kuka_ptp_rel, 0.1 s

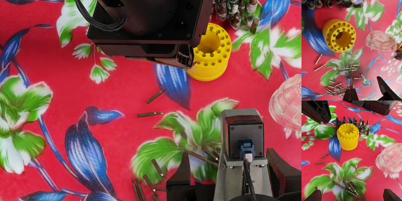R joints 59 97 36 29 3 2, 229 52 66, 48 70 -53, 82 -57 0, 78. L joints -26 77 53 -45 12 -68, 249 150 112, 23 -35 -91, 59 -69 42, 3. Camera 43 -74 833, 20 27 -94, 80 -60 0

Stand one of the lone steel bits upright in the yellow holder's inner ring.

R: GRIP(77.2)
L: PTP_REL {A1 1.51, A2 1.83, A3 1.40, A4 -0.98, A5 2.14, A6 -1.70}
L: GRIP(0.0)
